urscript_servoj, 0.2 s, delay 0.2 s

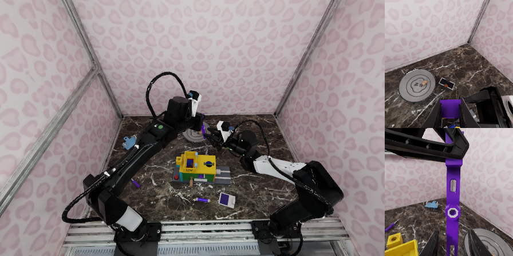R joints 29 88 44 48 -29 -2, 357 -15 271, 53 85 4, 84 -53 6, 33. L joints -37 87 92 -30 4 -11, 370 19 363, 68 -59 -44, -56 -80 21, 21. Camera -140 64 874, 66 -1 -75, -2 -100 0
servoj([0.4985, 1.5356, 0.7693, 0.8332, -0.5024, -0.0297]) # right
rq_move(166) # right
servoj([-0.6398, 1.5141, 1.6047, -0.5258, 0.0673, -0.1917]) # left
rq_move(198) # left

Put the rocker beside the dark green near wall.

servoj([0.4635, 1.4509, 0.6963, 0.8375, -0.5346, -0.0212]) # right
rq_move(165) # right
servoj([-0.6402, 1.5148, 1.6084, -0.5167, 0.0649, -0.1937]) # left
rq_move(255) # left
